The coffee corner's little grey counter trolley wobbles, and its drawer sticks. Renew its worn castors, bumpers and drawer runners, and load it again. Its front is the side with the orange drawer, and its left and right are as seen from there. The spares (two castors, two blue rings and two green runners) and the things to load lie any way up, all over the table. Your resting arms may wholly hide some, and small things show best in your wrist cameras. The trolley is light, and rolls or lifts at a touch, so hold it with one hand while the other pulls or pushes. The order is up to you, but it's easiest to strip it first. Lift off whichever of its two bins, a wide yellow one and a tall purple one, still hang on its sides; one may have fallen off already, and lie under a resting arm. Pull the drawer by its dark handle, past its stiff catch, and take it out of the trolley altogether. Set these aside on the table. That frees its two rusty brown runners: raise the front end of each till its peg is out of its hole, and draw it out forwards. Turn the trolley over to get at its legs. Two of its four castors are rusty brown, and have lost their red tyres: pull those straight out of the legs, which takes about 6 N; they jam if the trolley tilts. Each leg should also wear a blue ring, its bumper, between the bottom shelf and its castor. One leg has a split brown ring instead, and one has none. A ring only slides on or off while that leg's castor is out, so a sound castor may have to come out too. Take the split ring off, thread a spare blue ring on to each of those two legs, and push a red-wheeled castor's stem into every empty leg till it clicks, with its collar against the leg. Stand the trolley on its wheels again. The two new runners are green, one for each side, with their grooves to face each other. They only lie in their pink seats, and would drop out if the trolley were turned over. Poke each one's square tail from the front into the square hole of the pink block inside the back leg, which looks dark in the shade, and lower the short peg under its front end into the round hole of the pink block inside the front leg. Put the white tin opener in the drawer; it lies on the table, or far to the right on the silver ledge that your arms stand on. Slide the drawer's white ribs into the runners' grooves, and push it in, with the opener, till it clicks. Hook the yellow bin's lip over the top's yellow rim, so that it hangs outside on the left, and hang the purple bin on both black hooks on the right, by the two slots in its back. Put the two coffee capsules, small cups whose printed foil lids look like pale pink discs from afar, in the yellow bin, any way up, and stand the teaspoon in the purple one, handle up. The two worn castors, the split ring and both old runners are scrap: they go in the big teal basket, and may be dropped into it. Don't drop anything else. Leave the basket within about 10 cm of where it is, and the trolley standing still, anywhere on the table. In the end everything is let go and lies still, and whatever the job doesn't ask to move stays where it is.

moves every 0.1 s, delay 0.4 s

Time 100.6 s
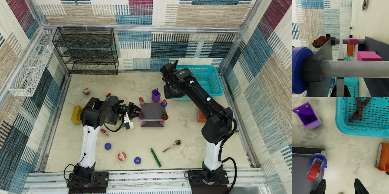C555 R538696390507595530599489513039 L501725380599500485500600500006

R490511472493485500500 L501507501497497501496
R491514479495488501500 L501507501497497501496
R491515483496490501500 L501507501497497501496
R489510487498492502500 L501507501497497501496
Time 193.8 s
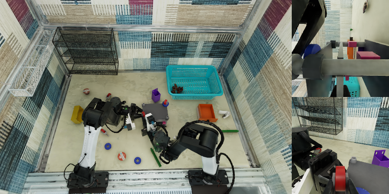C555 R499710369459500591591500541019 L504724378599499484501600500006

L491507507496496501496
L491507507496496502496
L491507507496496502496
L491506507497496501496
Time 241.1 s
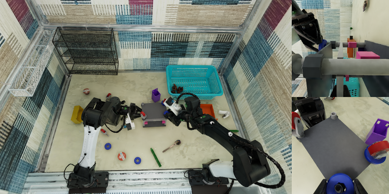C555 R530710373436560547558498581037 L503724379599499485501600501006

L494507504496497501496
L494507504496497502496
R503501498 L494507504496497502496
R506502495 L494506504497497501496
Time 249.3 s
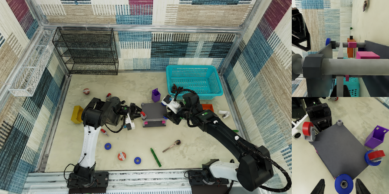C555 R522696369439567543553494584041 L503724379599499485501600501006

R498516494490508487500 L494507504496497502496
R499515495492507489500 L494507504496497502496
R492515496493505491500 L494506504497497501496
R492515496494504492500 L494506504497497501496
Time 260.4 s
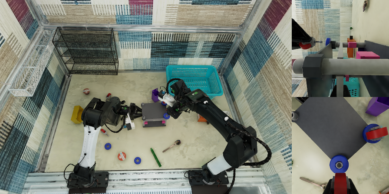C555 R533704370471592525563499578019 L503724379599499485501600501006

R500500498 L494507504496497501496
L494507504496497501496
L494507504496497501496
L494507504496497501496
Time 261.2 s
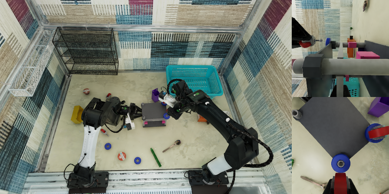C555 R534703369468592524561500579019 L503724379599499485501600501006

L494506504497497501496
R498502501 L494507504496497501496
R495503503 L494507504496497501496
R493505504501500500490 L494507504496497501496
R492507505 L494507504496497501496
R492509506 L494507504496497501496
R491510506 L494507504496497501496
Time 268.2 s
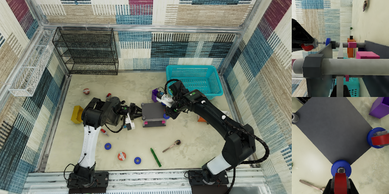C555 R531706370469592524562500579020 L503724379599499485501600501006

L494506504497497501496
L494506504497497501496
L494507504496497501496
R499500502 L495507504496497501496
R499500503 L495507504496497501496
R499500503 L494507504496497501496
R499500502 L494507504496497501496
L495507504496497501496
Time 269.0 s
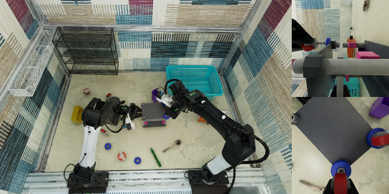C555 R531706371469592524562500579020 L503724379599499485501600501006

L495507504496497501496
L495507504496497501496
L494507504496497501496
L494507504496497502496
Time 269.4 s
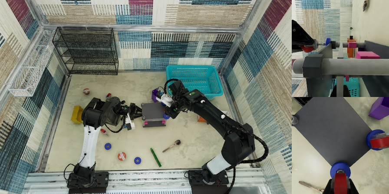C555 R531706371469592524562500579020 L503724379599499485501600501006

L494507504496497502496
L495506504497497501496
L494506504497497501496
L494506504497497501496
L494507504496497501496
L495507504496497501496
R501500500501500500490 L495507504496497501496
R502501499 L494507504496497501496
R502503499 L494507504496497501496
R503505498 L495507504496497501496
R503507497 L495506504496497501496
R503509496 L495507504496497501496
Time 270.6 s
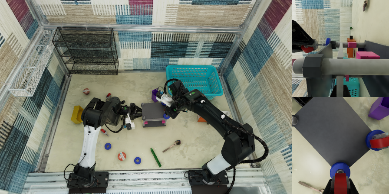C555 R531706372469592525562499579020 L503724379599499485501600501006

R503510495 L494507504496497501496
R504511495 L495507504496497501496
R504510495 L495507504496497502496
R504508494 L495507504496497502496
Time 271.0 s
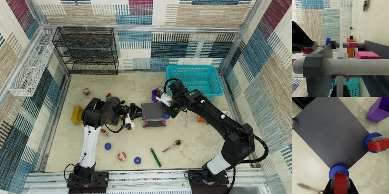C555 R530706372468591526562499579020 L503724379599499485501600501006

R503507494 L494506504497497501496
R503507494 L494506504497497501496
R504507494 L495506504497497501496
R504507494 L494507504496497501496
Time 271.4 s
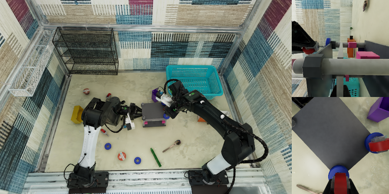C555 R530707373468591526562499579020 L503724379599499485501600501006

R504507494 L495507504496497501496
R503507494 L495507504496497501496
R503507494497500499490 L495507504496497501496
R503507495497500499490 L494507504496497501496
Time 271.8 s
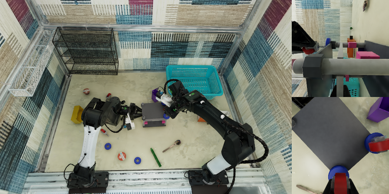C555 R530707372468591527562498579020 L503724379599499485501600501006

R503507495497500499490 L495507504496497501496
R503507495497500498490 L495507504496497501496
R503507495496500498490 L495507504496497501496
R503507495496500498490 L494507504496497501496
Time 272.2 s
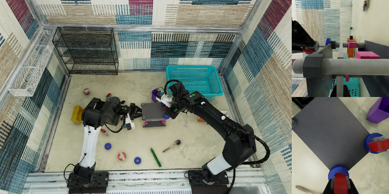C555 R530707372467590528562498579020 L503724379599499485501600501006

R503506495496500498490 L495507504496497501496
R502506496497500499490 L495507504496497501496
R502506496497500499490 L495507504496497502496
R502506496497500499490 L495507504496497502496
R502506496497500499490 L494506504497497501496
R502506496497500498490 L494506504497497501496
R502506496497500498490 L495506504497497501496
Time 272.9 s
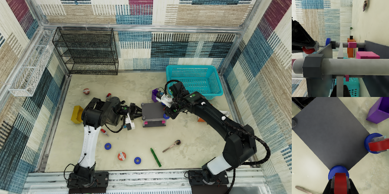C555 R530707372467590528562498579020 L503724379599499485501600501006

R502506496497500498490 L495507504496497501496
R502505496497500498490 L495507504496497501496
R502506496497500498490 L495507504496497501496
R502506496497500498490 L495507504496497501496
R502502496497500498490 L494507504496497501496
R502498496497500498490 L494507504496497501496
R503497494497500498490 L495507504496497501496
R503495492497500498490 L495507504496497501496
R503496492498500498490 L495506504496497501496
R503496492498500498490 L494506504496497501496
R504496493 L495507504496497501496
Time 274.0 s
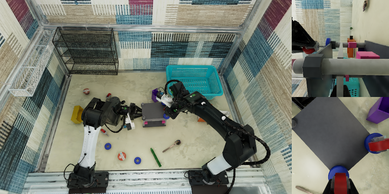C555 R530707372467590528562498579020 L503724379599499485501600501006

R504496493 L495507504496497501496
R504496493 L495507504496497502496
R504496493 L494507504496497502496
R504496494 L495506504497497501496
R502494498 L495506504497497501496
R502494498 L494506504497497501496
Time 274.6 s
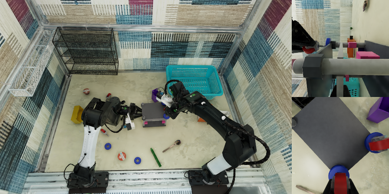C555 R531707372467590527562499579020 L503724379599499485501600501006

R502494498 L494507504496497501496
R502494499 L494507504496497501496
R501495500 L494507504496497502496
R499496502 L494507504496497502496
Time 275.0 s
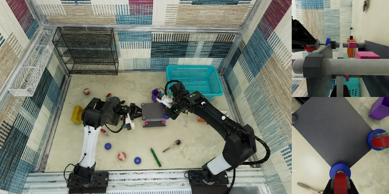C555 R531707371468591526561499579020 L503724379599499485501600501006

R493495509505500503490 L494507504496497501496
R489493515507500505490 L494506504496497501496
R488492516507500506490 L494506504497497501496
R500500500500500500490 L494507504496497501496
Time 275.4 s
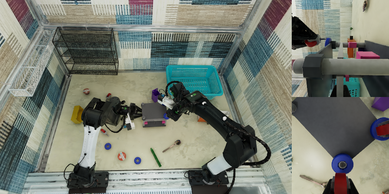C555 R535708366474594520562501579020 L503724379599500485501600501006

R500500500 L494507504496497501496
L494507504496497501496
R499499502 L495507504496497501496
R498498504 L494507504496497501496
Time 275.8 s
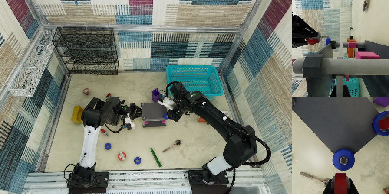C555 R535708367474594520562500578020 L503724379599500485501600501006

R497498505 L494507504496497501496
R497498505 L494507504496497501496
R497498505 L496505503497498501496
R497498505 L499502501499499500496
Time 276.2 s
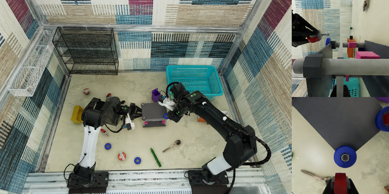C555 R536708365475595518562501578020 L503724379599499485501600501006

R497498505 L500500500500500500496
R498498504
R498499503
R499500502
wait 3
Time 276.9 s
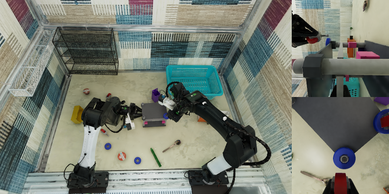C555 R535708366474595519562501578020 L503724379599499485501600501006

hold
R500499500
hold
hold
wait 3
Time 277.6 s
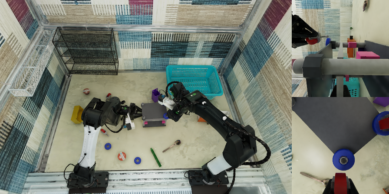C555 R535708367474594520562501578020 L503724379599499485501600501006

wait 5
R501494499
R500487499
R496486504502500502490
R493489508503500503490
R495497506
R492499508502500503490
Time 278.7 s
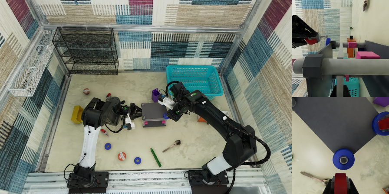C555 R535706367474595520562501578020 L503724379599499485501600501006

R491499510503500504490
R489498511505500505490
R489498511505500505490
R491498508504500504490
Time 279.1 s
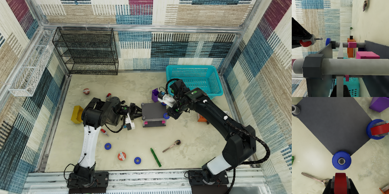C555 R534704368473594521562500578020 L503724379599499485501600501006

R493499505502500503490
R495502503501500503490
R495504503
R495505503
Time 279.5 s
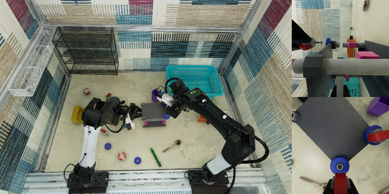C555 R532704371471593524562499578020 L503724379599499485501600501006

R496507502
R497509501
R498512500
R498511499
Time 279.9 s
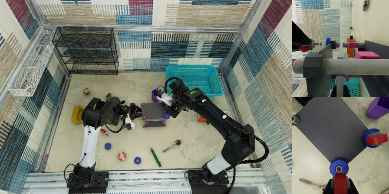C555 R532703371470592525562498578020 L503724379599499485501600501006

R498509499
R498506500
R498506500
R498506499
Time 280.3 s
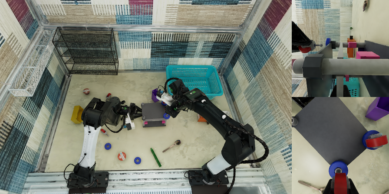C555 R531705372470592526562498578020 L503724379599499485501600501006

R498505499
R498503500
hold
hold
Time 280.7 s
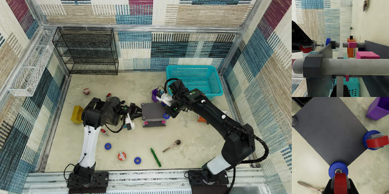C555 R531705372470592526562498578020 L503724379599499485501600501006

hold
hold
hold
R502501499
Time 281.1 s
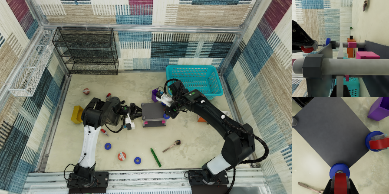C555 R530706372468591526562499579020 L503724379599499485501600501006

R503502499
R504502499
R503501499
R503499500
R502498500
R502497500
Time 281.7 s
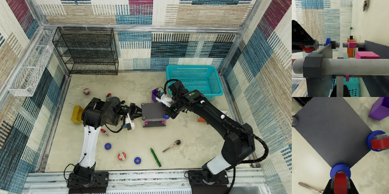C555 R531707371469592524562500579020 L503724379599499485501600501006

R502498500
R502499500
R502500500
hold
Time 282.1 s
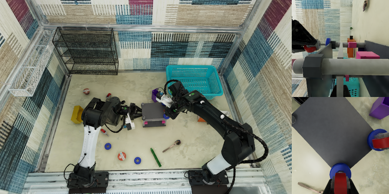C555 R531708371469592524562500578020 L503724379599499485501600501006

R502500499
R502500499
R502500499
R502499499
R502498499
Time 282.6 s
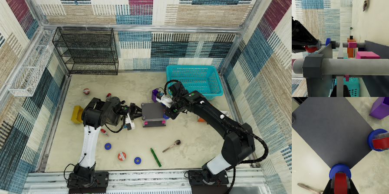C555 R531708371468592525562500578020 L503724379599499485501600501006

R502497499
R502497499
R502497499
R502497499
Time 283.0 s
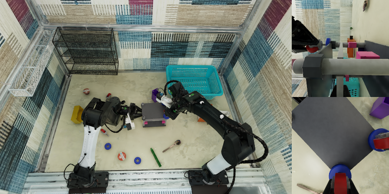C555 R531709371468592525562500578020 L503724379599499485501600501006

R502498499
R502498499
R502498499
R502499499
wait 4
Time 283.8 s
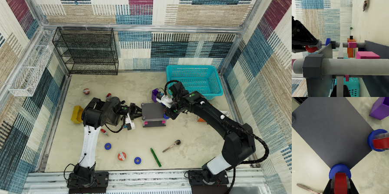C555 R531708371468591525562500579020 L503724379599499485501600501006

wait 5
R501504499
R501508499
R501510499
R501513499
R501511499
R501511499
R501511499
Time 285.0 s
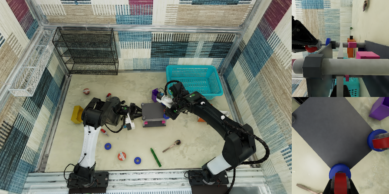C555 R531709371467591526562500579020 L503724379599499485501600501006

R501510499
R501510499
R501509499
R501509499
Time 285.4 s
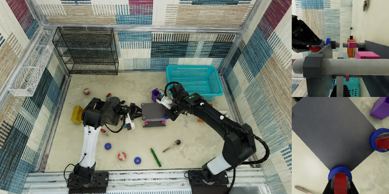C555 R531711371467591526562500579020 L503724379599499485501600501006

R501510499
R501509499
R501509499
R501508499
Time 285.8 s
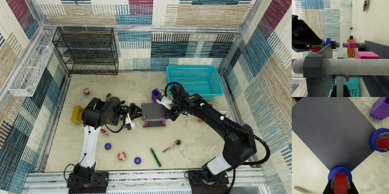C555 R531711371467591527562499579020 L503724379599499485501600501006

R501506499
R501506499
R501505499
R501503499
R501502499
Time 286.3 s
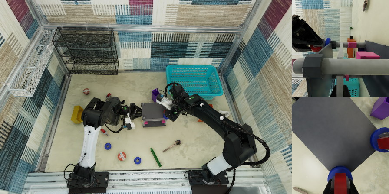C555 R531712371467591526562499579020 L503724379599499485501600501006

hold
hold
hold
hold
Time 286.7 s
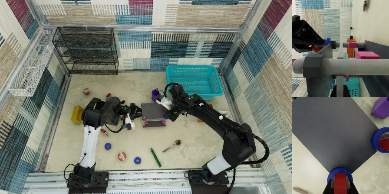C555 R531713371467591526562500579020 L503724379599499485501600501006

hold
R500501499
R500500499
R500500499499500499514
R500500499499500499512
R500500499500500499510
R497495502
R497494503503500502500
R497494503502500502500
R501485499
R505475497
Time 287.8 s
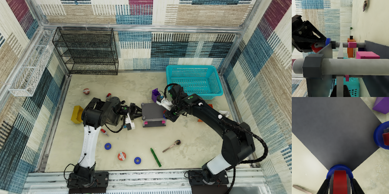C555 R532714371470592524562500578031 L503724379599499485501600501006

R504462492502499502525
R499449491504498504525
R489431489507496506514
R482422484508494507500
R474438473507492506500
R471459465505491506500
R475478464503493505500
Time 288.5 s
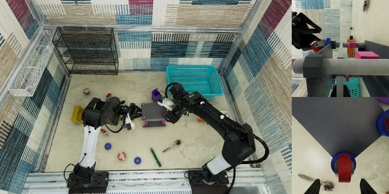C555 R534707367473594520562501578055 L503724379599499485501600501006

R476491468503494506500
R476501471504495506500
R474507473504495507500
R470507478506495509500
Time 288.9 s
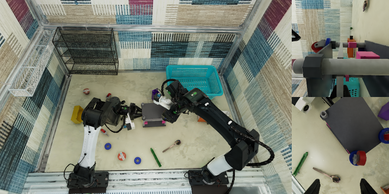C555 R526695357470594519553500585055 L503724379599499485501600501006

R467507482507496511500
R467507483507496512500
R466507484507496513500
R465508484507496513500
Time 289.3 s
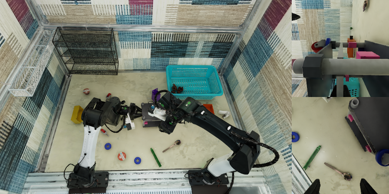C555 R522702345473595513546501589055 L503724379599499485501600501006

R464508485506496514500
R463508484506496514500
R462509484505496514500
R462511484505495513500
